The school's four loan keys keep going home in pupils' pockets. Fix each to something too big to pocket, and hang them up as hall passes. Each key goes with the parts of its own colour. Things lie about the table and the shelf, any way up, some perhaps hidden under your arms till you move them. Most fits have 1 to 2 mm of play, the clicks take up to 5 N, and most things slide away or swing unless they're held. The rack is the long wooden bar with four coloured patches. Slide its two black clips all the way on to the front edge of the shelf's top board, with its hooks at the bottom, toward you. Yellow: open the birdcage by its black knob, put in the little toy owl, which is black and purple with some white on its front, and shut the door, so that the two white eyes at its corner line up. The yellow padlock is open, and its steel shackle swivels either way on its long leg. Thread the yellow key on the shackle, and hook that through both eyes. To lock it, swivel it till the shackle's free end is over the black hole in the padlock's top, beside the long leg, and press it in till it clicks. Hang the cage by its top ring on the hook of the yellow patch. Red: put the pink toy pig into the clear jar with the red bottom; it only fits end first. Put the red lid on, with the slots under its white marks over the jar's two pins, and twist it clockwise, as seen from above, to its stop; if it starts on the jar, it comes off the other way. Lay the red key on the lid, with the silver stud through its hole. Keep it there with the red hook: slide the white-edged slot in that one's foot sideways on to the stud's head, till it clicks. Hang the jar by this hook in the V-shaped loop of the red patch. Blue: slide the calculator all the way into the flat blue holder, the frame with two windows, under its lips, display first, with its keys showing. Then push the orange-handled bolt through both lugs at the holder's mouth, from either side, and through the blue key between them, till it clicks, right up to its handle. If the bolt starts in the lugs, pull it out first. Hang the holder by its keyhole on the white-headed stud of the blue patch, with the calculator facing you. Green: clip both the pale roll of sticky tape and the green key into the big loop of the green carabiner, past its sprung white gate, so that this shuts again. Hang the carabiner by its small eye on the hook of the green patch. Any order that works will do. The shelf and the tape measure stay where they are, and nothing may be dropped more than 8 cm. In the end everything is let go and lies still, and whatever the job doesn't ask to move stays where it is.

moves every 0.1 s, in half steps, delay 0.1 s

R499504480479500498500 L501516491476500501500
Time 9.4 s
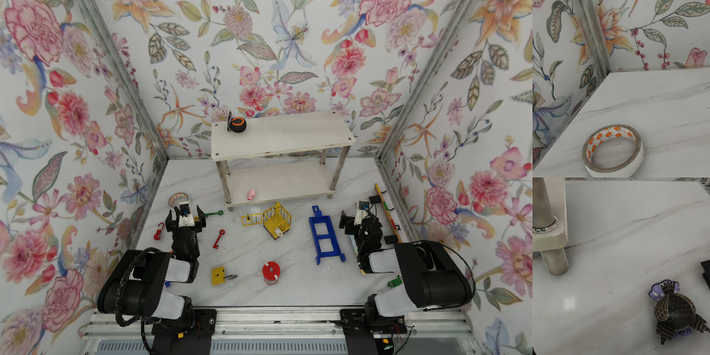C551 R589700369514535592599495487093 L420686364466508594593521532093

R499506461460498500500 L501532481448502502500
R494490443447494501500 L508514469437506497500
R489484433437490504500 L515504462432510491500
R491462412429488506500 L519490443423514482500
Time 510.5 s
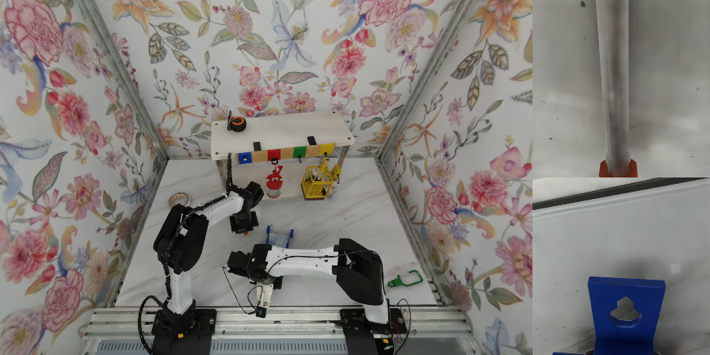C551 R502712305512598513403509521028 L477714352500600500597500524016

R500496500
R500496500
R498496499
R500496500
R498496499
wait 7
R496508502504502505490 L502508501
R492516504507502507490 L501516503503500499490
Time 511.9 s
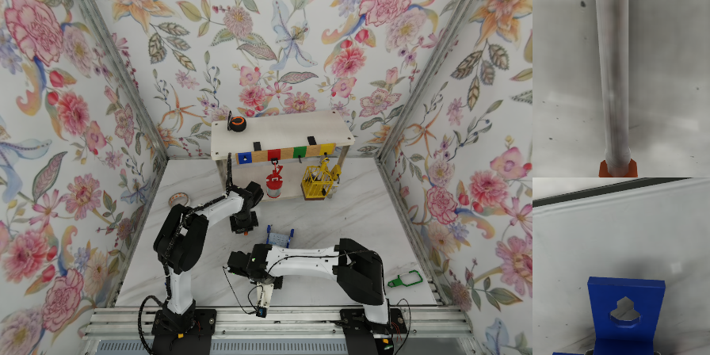C551 R502712306512598513403509521028 L477714352500600500597500524016

R491524506509502508490 L502520504
R496526507508502506490 L500522500
R498526503507502504490 L496526492
R500526500507502504490 L492532487
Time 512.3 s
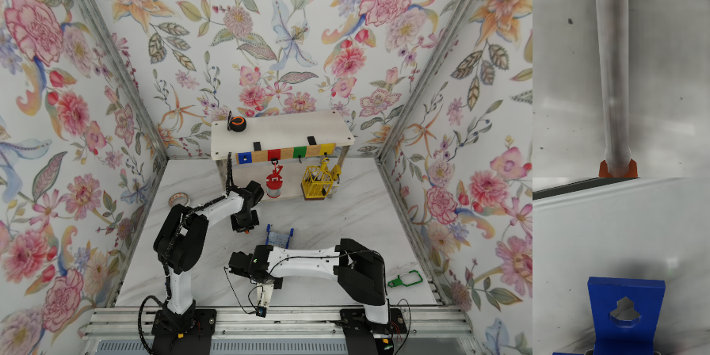C551 R502713307510598516403506522028 L478714354502600504597497524016

R501528498505500503490 L489536483497500505490
R501528496505500503490 L489536483497500505490
R498524496505500503490 L490534486497500505490
R497520498 L491528489497500505490
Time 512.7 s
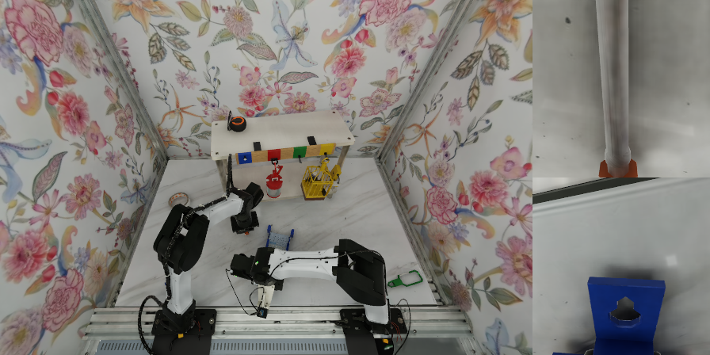C551 R502716307509598517403505522028 L478716354502600504597497524016

R498516499 L492524490497500505490
R498514499 L492524487496500507490
R501514498 L490524486494500506490
R502512497 L488524485494500506490
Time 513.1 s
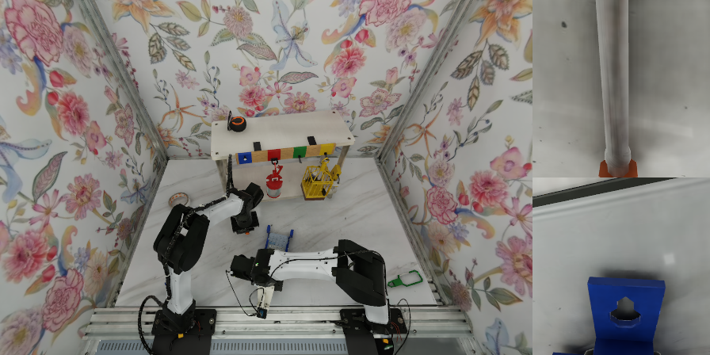C551 R502717307508598518403504522028 L478716354503600505597496524016

R502514497 L488524485494500506490
R502510497 L490522486494500506490
R501508498 L494516491497500505490
R501504498 L495510497
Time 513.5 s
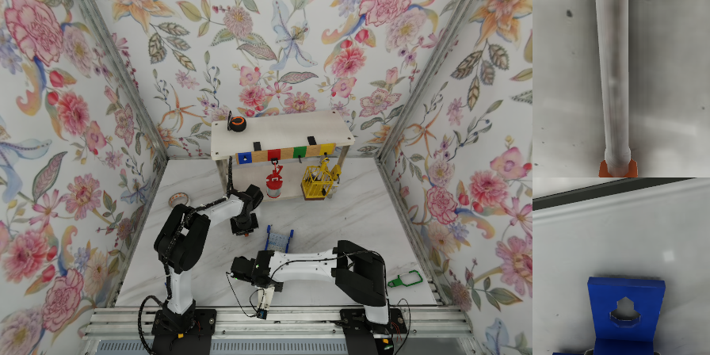C551 R502718307508598520403503522028 L477718353501600503597498524016

R502504497 L497504498
R502504497
R502502497
R502502497
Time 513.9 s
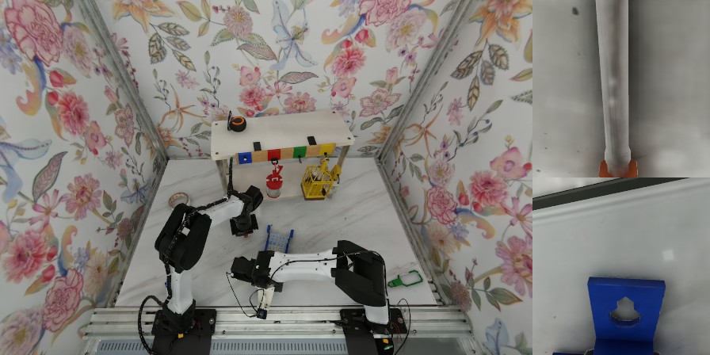C551 R502718307508598520403503522028 L477719352500600502597499524016

R502502497
R502502497
R502502497
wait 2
R515500496497500493522 L495498489495498504521
R527500492496502488522 L487498480489498505521
R523476487496504488520 L488474478489498505518
R514450483497504493500 L492450483492500504500
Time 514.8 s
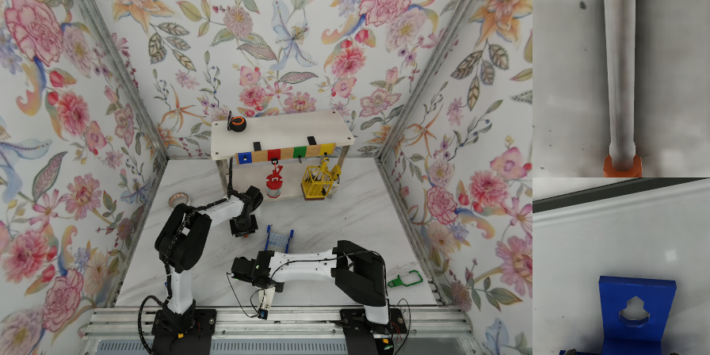C551 R503718306510598520403506523048 L476719351499600501597501524035

R487428484500514507500 L501426496498494499500
R465414484502522518500 L511406512507488493500
R459424485503542528500 L496408502508476488500
R468442486501556532500 L477420485505464489500
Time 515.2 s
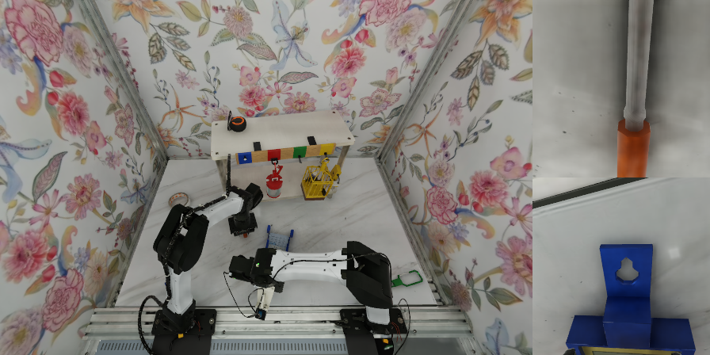C551 R501708305507598520404501529049 L475713350498600499596502527035

R476450486500570536500 L458436465498458489500
R470448487501580542500 L446452455494452491500
R466444487502584547500 L443460448491452489500
R460442488502586552500 L446462447491452489500
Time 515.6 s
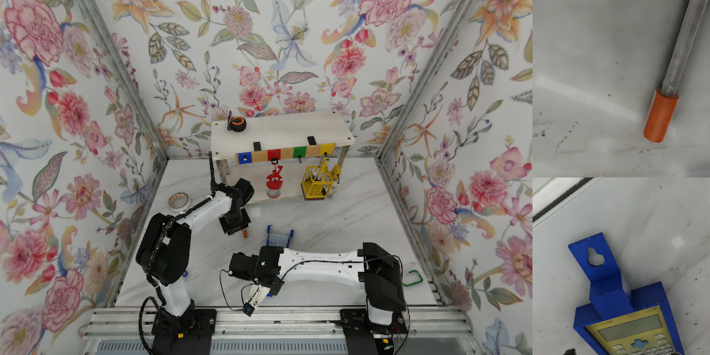C551 R498700303498598521419486557049 L469704347501600501589498546035

R458444491501588553495 L449460450493452488500
R456446497502588554495 L450460452493452488500
R453452505503588557500 L453462452493452488500
R448454513505588558500 L451464451493452486500
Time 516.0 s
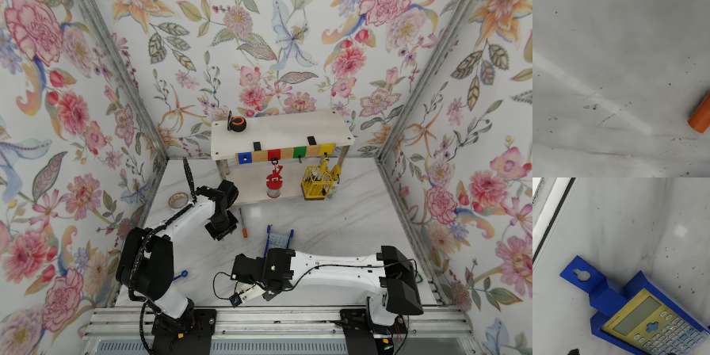C551 R494691301485596524453472583045 L460700341505600500575496566035

R447460525505588561500 L451468448493450486500
R443464535506588564500 L452470446491448484500
R442476548505588565500 L443474441492442483500
R438480557505588568500 L434480437492436483500
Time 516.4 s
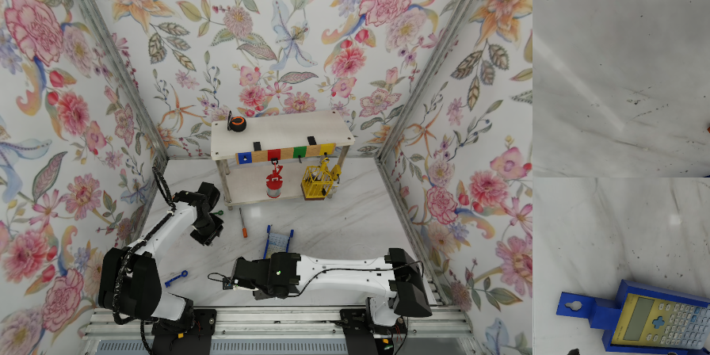C551 R490687304476591534497464593045 L450695335510600501555494583036

R444496571505584565500 L421490431493430481500
R449510584505582561500 L418498431494430479500
R456522588505576554500 L417514430494428479500
R456530591506572549500 L417524430493428481500
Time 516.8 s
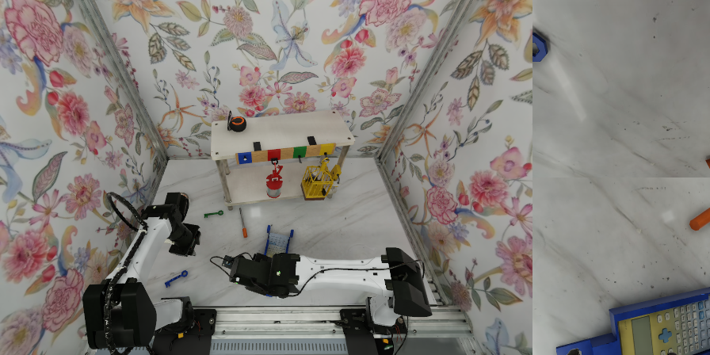C551 R487688312471584545539468586045 L435695326515599505518492598036

R457534582506564545500 L430526439495436482500
R460532579507560543500 L442522450497446483500
R461528577508558542500 L453518459500454486500
R462526578510558543500 L455516463502458487500
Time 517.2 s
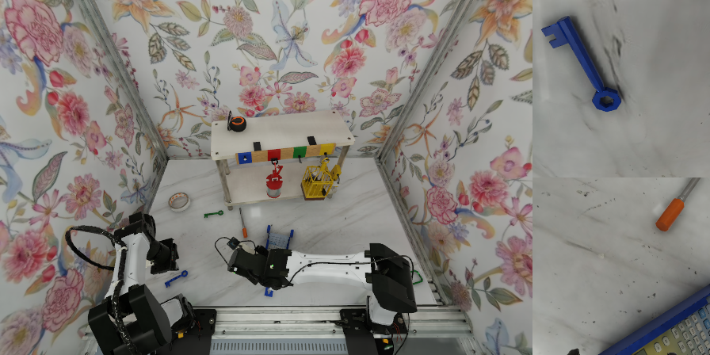C551 R485694322474580553567476570045 L421700315519598507478497597036

R466530576510556540500 L454516465501458488500
R466528576509554537500 L454518467502458487500
R466528576509552537500 L473512480502474489500
R464524577510550535500 L493506493504490493500
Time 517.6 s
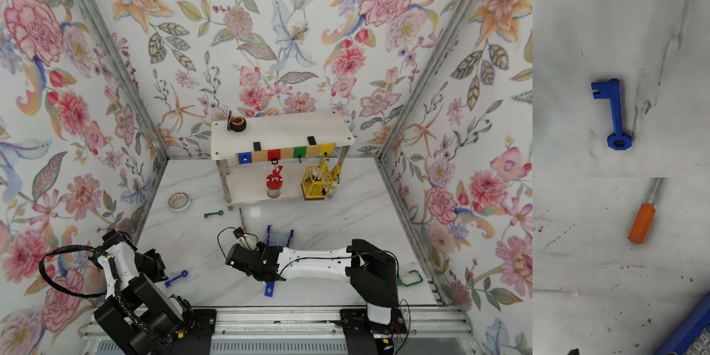C551 R484701331479578560585484550045 L411704308520597510451501587036

R458516578512550537500 L507498504506504494500
R455514578513548538500 L508496506506504494500
R462504561512536532500 L511496505506504494500
R471496543512524525500 L511496505505504496500
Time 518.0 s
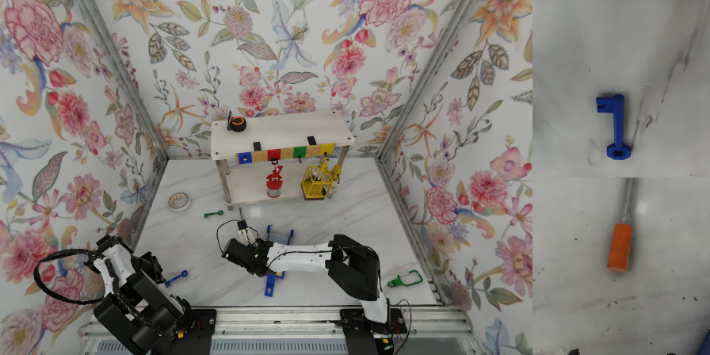C551 R482707339485576564595493531045 L410704308521597511449501586036

R476488529512516518500 L509496504505502496500
R473486526512510515500 L506496502
R475488524513508513500 L506498499
R476490522511506512500 L504498498
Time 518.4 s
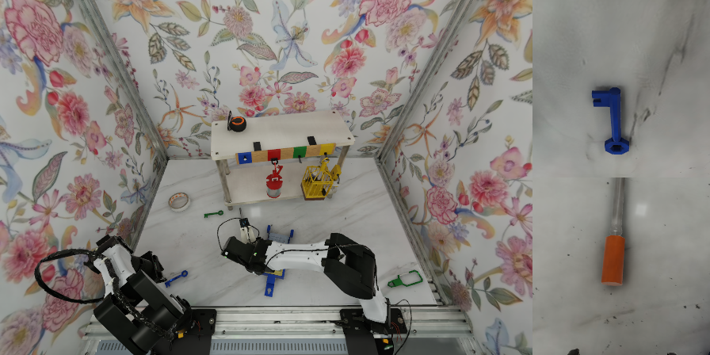C551 R482707341486574565597496525045 L411704309522597513450500587036

R478492519511506509500 L504498498
R484494513507504507500
R492496509504502505500
R498498503
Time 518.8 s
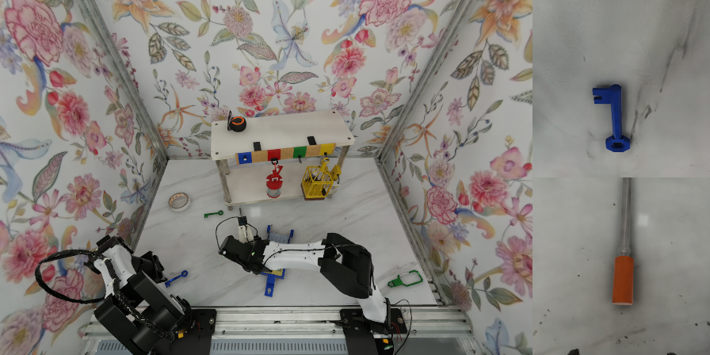C551 R479706344484571569597500523045 L411704308523596513450500587036

hold
hold
R503502499
R504502498
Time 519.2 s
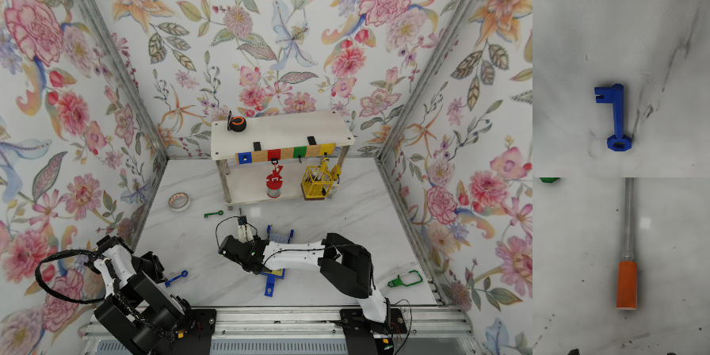C551 R479705344484570569597501522045 L412704308523596513450500587036

R504502498
R503502499
R503502499
R504502498
R502502497
R502502497
R502502497
R502502497
R502502497
R502502497
R502502497
R496516514 L497520508502500504500
R488528528 L499540516504498508500
R487528527 L497538515504498508500
R482532531 L503540514502498504500
R476524529 L501536513
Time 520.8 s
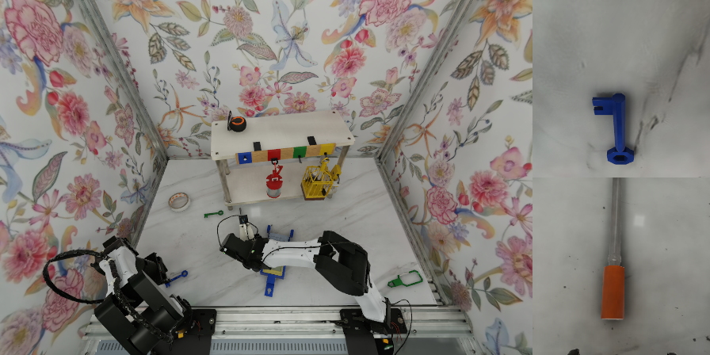C551 R480710347487571569598497521045 L413708309522597513450499587036

R470518531503498507500 L506542509502500501500
R471510526503498507500 L506532506
R473508523503498507500 L503528507
R474506521503498507500 L501524506
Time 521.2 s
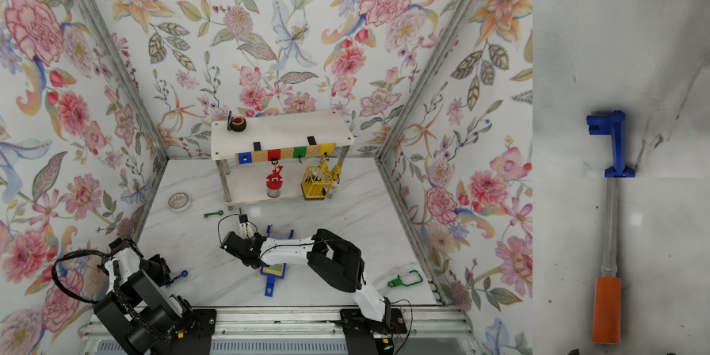C551 R480714350488571569598497521045 L414712309522597513450499587036

R476506522502498508500 L505528503498500499500
R476510522500500507500 L506526502
R478510522 L505526503
R477510521 L506526502
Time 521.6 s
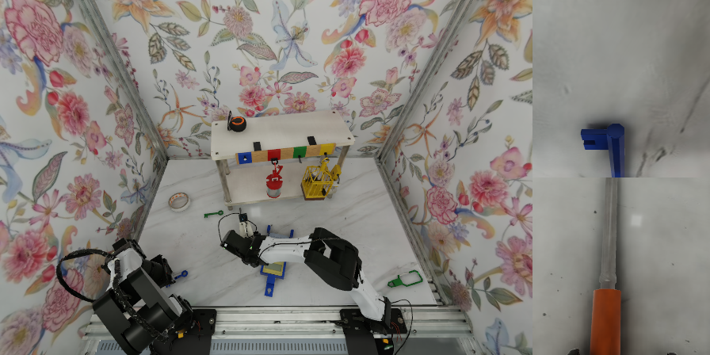C551 R479715353488571569598497520045 L415715310522597513451500587036

R479508517 L506522502
R477504513501498506500 L503518502
R476500511501498506500 L501512503
R477498509501498506500 L501510503
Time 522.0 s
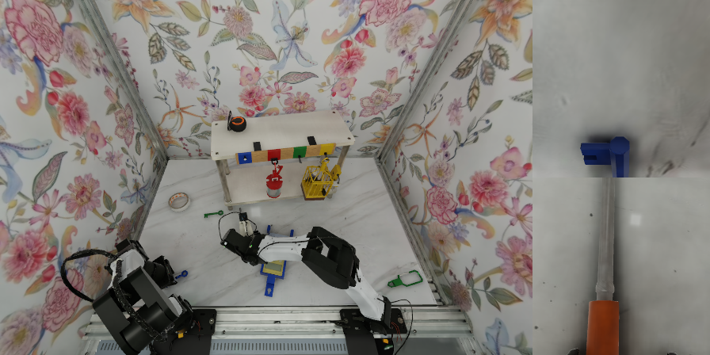C551 R479717354489571569598497519045 L415717310522597513451499587036

R481500507 L502510501
R484500506 L503510499
R484500506 L503508499
R485500504
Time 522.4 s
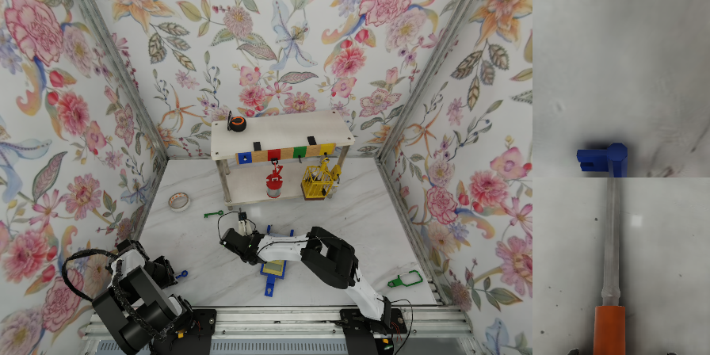C551 R478717354488571569598497520045 L416718310522597513450500587036

R488498504
R493498503
hold
hold
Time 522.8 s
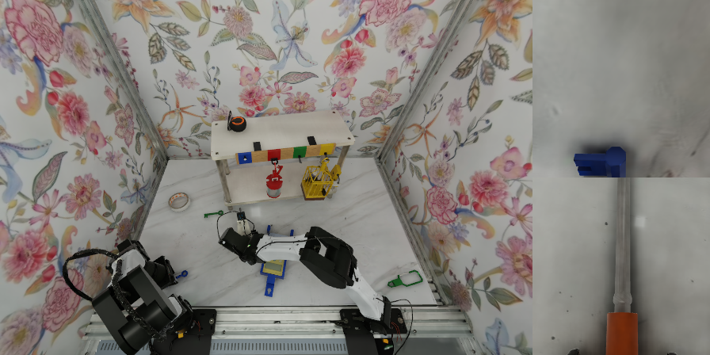C551 R476717355486571569598499520045 L415718310522597513450499587036

hold
hold
R500500500500500500460 L501500498498502499464
R500500500500500500460 L501500498498502499464
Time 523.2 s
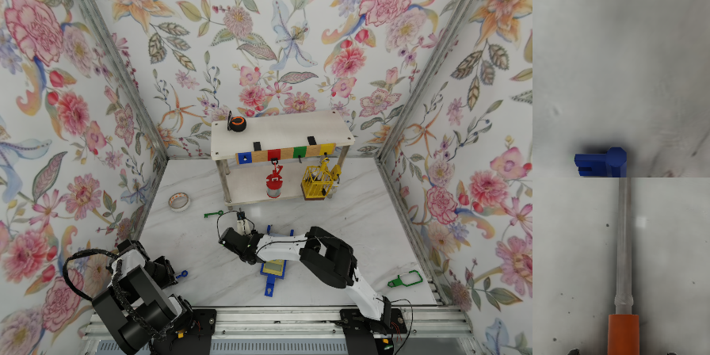C551 R476717355486571569598499520035 L416718310522597513450499587025

R500500500500500500475 L500500500498502499486
R501500498500500500485 L500498500500502500493
R501500498500500500485 L500498500500502500493
R501500498500500500485 L500498500500502500493
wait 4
R509482497498500496490 L504474501501504498493
R517464492496500492490 L507450500502506497493
